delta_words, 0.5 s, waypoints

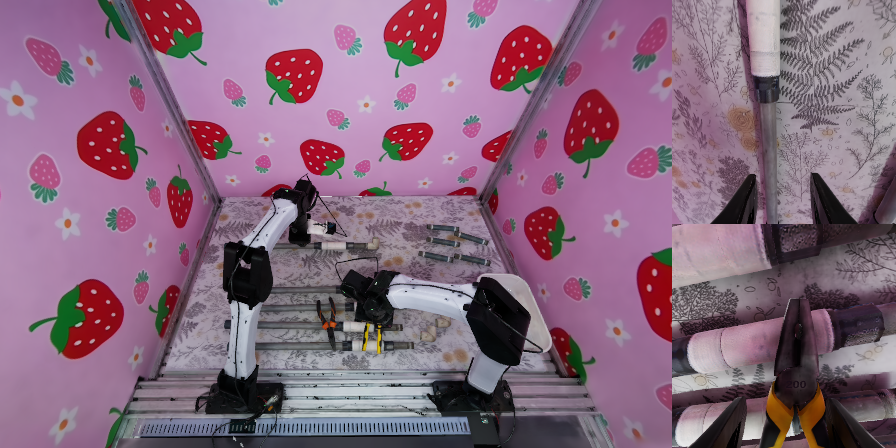R 96 851 338, 1 99 16, 98 2 -20, 59. L -131 789 592, -2 98 18, 0 18 -98, 38. Camera 894, -1 77 64, 100 2 0

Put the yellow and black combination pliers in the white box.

R right 6 up 13 near 3 tipnear 1 tipright 1 close 59 L away 1 tipaway 0 close 1
